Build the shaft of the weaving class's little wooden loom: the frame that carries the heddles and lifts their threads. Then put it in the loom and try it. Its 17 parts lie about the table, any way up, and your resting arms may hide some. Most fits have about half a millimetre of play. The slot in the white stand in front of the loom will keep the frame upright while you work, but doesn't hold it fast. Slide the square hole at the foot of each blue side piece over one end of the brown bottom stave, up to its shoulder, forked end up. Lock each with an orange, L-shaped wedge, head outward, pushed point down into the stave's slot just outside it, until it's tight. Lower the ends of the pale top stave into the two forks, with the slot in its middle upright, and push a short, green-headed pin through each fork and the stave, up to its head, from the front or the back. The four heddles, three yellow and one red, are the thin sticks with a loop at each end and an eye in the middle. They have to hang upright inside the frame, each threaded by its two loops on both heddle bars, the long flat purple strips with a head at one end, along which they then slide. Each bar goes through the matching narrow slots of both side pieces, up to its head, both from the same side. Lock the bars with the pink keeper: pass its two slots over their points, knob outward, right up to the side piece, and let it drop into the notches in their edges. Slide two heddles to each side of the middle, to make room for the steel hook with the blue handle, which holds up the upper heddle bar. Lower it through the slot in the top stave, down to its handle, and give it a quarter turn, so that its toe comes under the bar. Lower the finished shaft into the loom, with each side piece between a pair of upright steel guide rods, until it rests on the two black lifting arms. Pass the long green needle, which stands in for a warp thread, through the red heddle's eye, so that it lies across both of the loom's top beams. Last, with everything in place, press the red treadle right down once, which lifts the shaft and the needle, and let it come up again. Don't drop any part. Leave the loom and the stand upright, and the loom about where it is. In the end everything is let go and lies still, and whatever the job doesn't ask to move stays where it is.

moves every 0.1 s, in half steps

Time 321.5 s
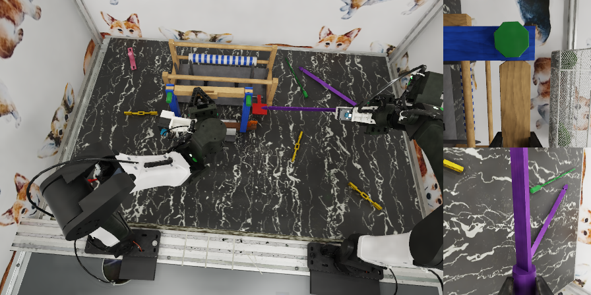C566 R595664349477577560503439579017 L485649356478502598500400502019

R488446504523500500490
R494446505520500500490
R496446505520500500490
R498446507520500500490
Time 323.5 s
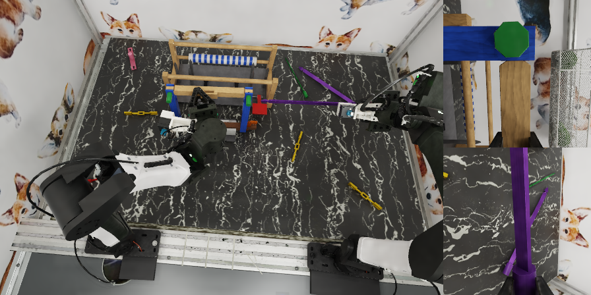C566 R594657350477571567504432573017 L485649356478502598500400502019

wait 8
R498500501
R496500501
R491500502
R488500501
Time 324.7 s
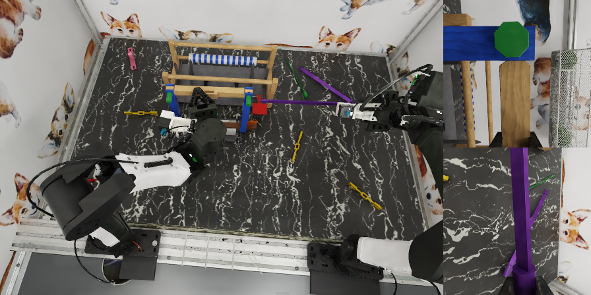C566 R593657350476571567504432573017 L485649356478502598500400502019

R486500501
R486500501
R487498500
R488496501
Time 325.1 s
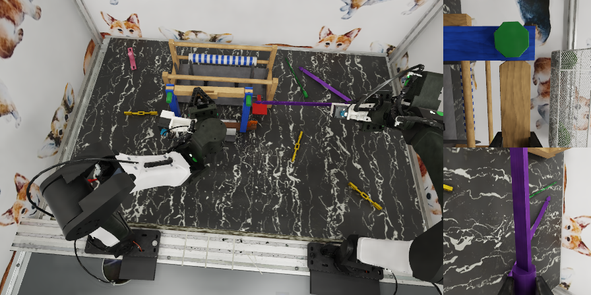C566 R589658350475571566503433574017 L485649356478502598500400502019

R491494502
R493492501
R500490500
R504490499
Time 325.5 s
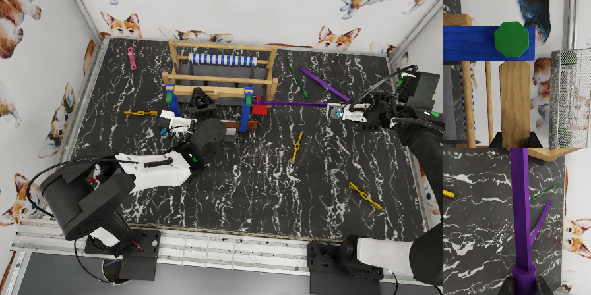C566 R587658350475571565504433574017 L485649356478502598500400502019

R507490499
R507490499
R506492501
R506492501
R506490501
R506492501
R507492499
R507492499
R507492499
R506490501
R506490501
R506492501
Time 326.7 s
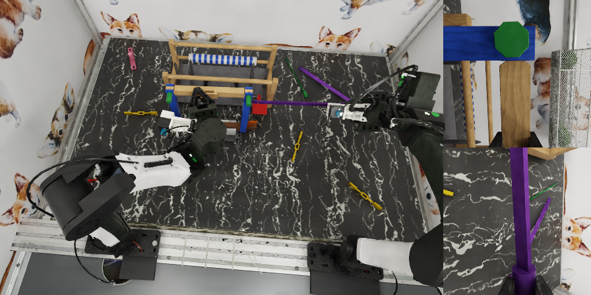C566 R588658350476571566504433574017 L485649356478502598500400502019

R506492501
R504492499
R503492500
R504492499
R504494499
R503494500
R503494500
R503494500
R504494502
R506494501
R503494500
R503494500
R503494500
R503494500
R503496500
R503496500
R503496500
R503496500
R501496502
R502490503 L500496500
R501484504503500500490 L500496500
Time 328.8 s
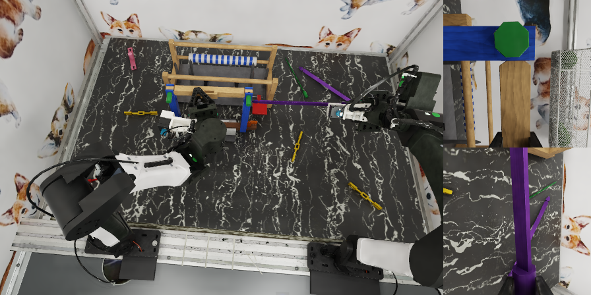C566 R588658350477571566504432574017 L485649356478502598500400502019

R501484507 L500494500502500499490
R498480507 L500494500
R496478508 L500494500
R492484506 L499494498
R491490505 L497492500
R491498502500502500490 L497492500
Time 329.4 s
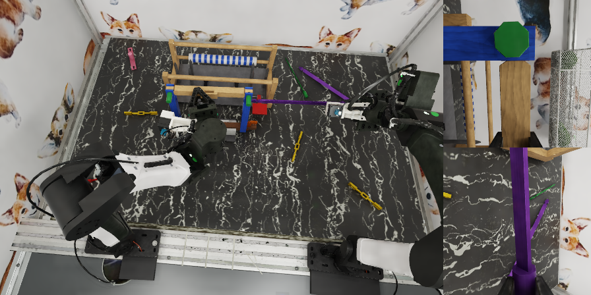C566 R586657350476571566504432573017 L485649356478502598500400502019

R493502501 L497490500
R493502501 L497492500
R488500501 L497490500
R488496501 L497490500
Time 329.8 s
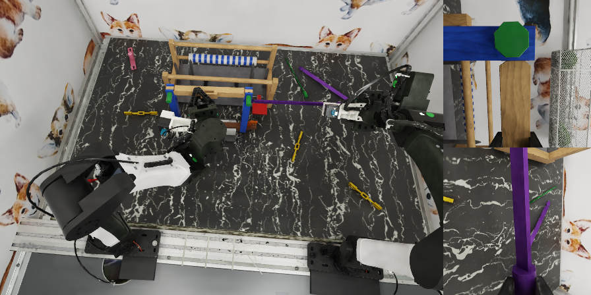C566 R584658350476571566504433574017 L485649356478502598500400502019

R487496503 L497492500
R486496501 L497490500
R488498501 L497492500
R488498501 L497490500
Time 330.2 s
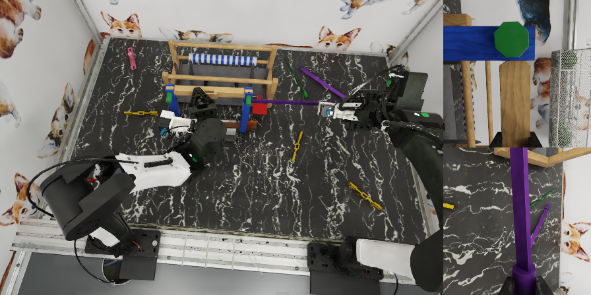C566 R582658350476571566504433574017 L485649356478502598500400502019

R487498500 L497492500
R490496500 L497490500
R496496501 L497492500
L497492500
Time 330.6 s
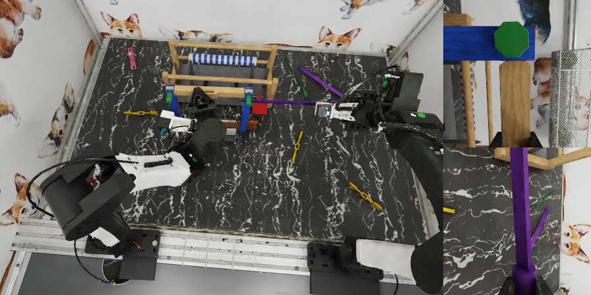C566 R580657350477571566504432574017 L485649356478502598500400502019

L497490500
L497490500
L497490500
L497492500
L497490500
L497492500
L497492500
L497492500
L497492500
L497492500
L499492498
L499492498
L499492498
L499492498
L499492498
L499492498
L499492498
L499492498
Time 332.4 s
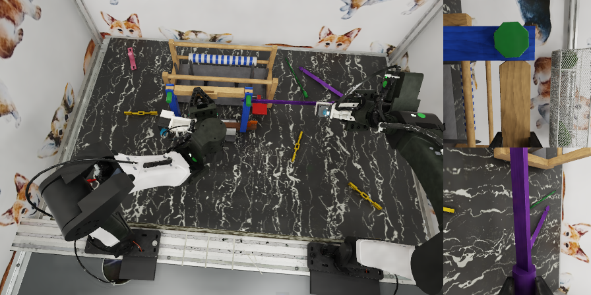C566 R580657350477571567504432573016 L485649356479503598500400503019

L497492500
L497492500
L497492500
L499492498
L497492500
L497492500
L499492498
L499492498
L499492498
R500496500 L500496500
R500494500 L500500500500500500490
R496494501
R493494501
R488494501
R484492505
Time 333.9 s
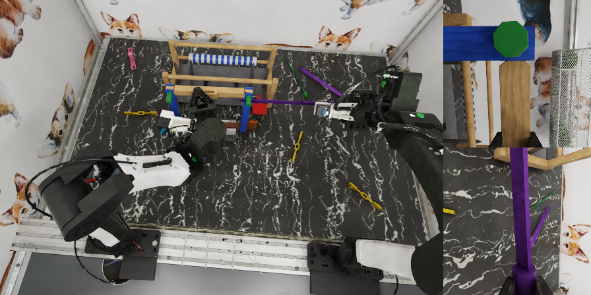C566 R579657350477571567504432574017 L485649356479503598500400503020

R488494504
R487496503
R486498501
R483500501500502500490
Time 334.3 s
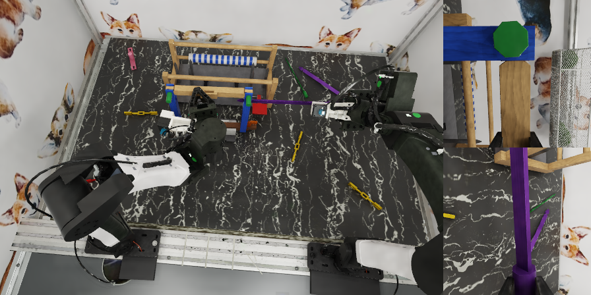C566 R577657351477571567504432573017 L485649356479503598500400503020

R481500502
R483502501
R486502501
R486504501
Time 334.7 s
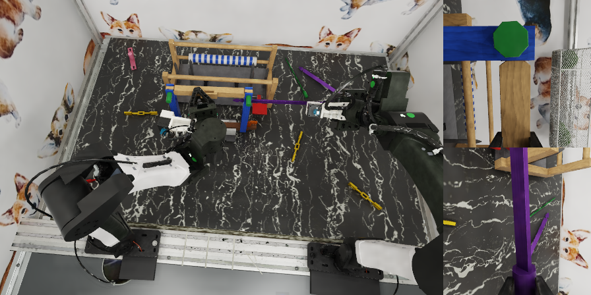C566 R574657351477571567504432573016 L485649356479503598500400503020

R484506502
R484506502497502500490
R484506502
R485508504
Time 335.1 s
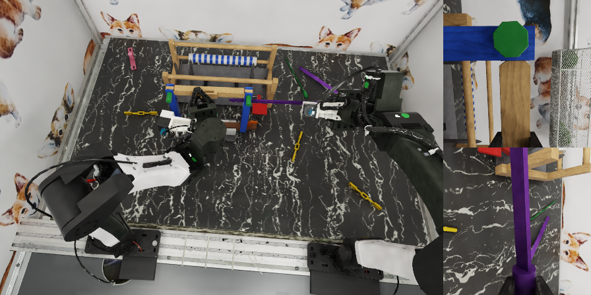C566 R572657351477571567504432573017 L485649356479503598500400503020

R486508505
R486504508
R487502510
R486498511
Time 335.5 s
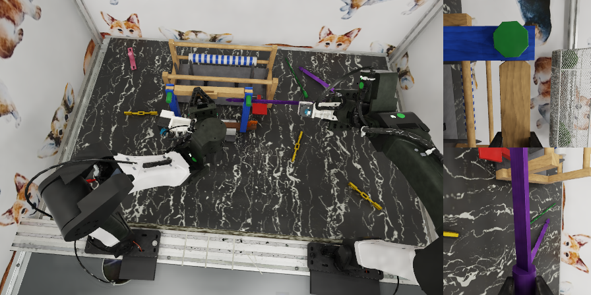C566 R570657351477571567504432574017 L485649356479503598500400503020

R487496513500502500490
R485496514
R484494515
R482494516
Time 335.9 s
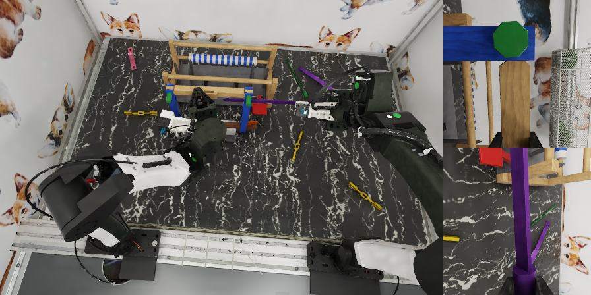C566 R567657351477571567504432574016 L485649356479503598500400503020

R482494516
R482494516
R482494516
R481494515
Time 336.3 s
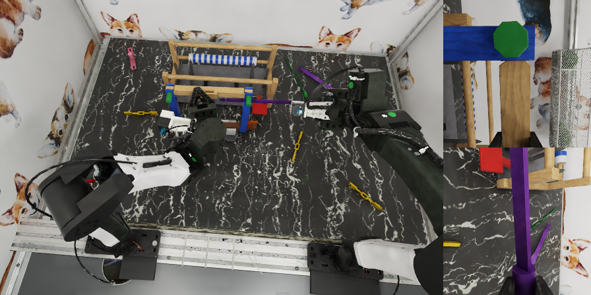C566 R565657351477571566504433574016 L485649356479503598500400503020

R481494515
R482494516
R481494518
R479494516
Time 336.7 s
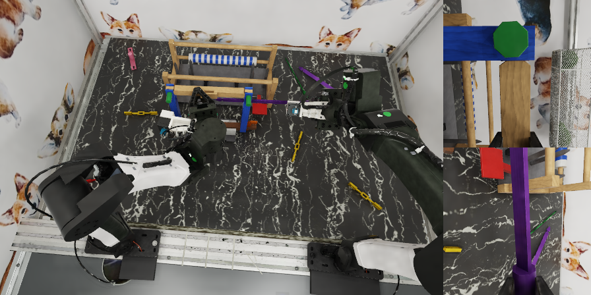C566 R562657351477572566504433574017 L485649356479503598500400503020

R479494516
R481494518
R479494516
R481494518
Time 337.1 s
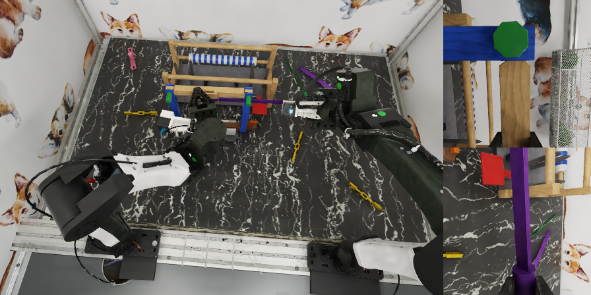C566 R559657351478572566505433574017 L485649356479503598500400503020

R481494518
R479494516
R479494516
R479494516
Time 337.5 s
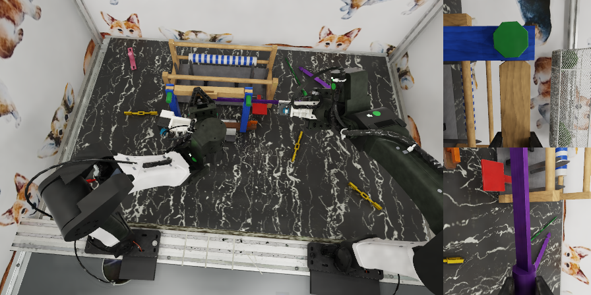C566 R557657351478572566505433574017 L485649356479503598500400503020

R479494516
R481494518
R479494516
R478494517
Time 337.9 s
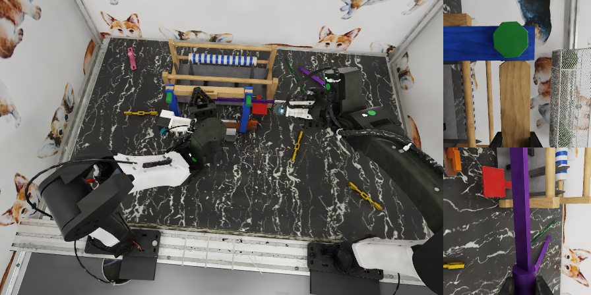C566 R554657351478572566505433574017 L485649356479503598500400503020

R479494516
R479496516
R480498513
R480500513
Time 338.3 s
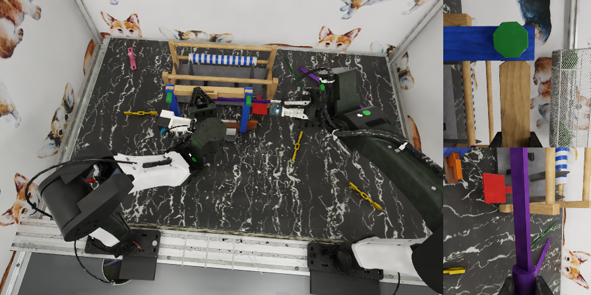C566 R552657351478571566505433574017 L485649356479503598500400503020

R480500510
R479500509
R481500508
R478500507500498500490
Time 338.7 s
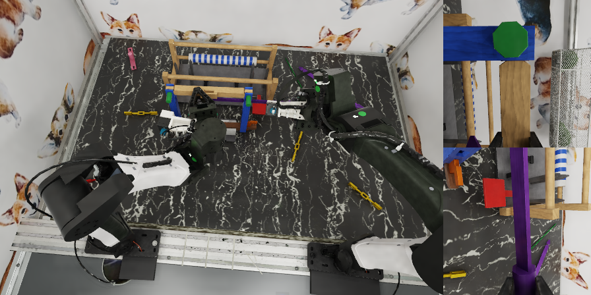C566 R550657351478571567505432574017 L485649356479503598500400503020

R476500506
R479500506
R483500508
R486500508500494500490
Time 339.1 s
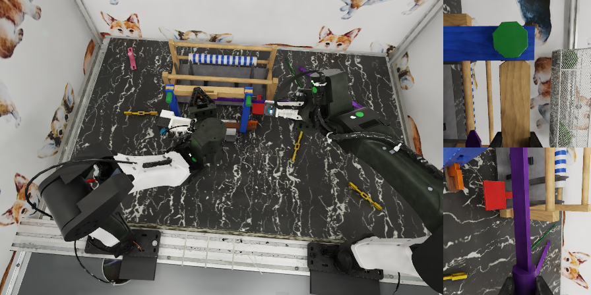C566 R549657351479571567506432573017 L485649356479503598500400503020

R486500508500494500490
R486500508500494500490
R486500508500494500490
R486500508500494500490
R486500508500494500490
R488500507
R494500505
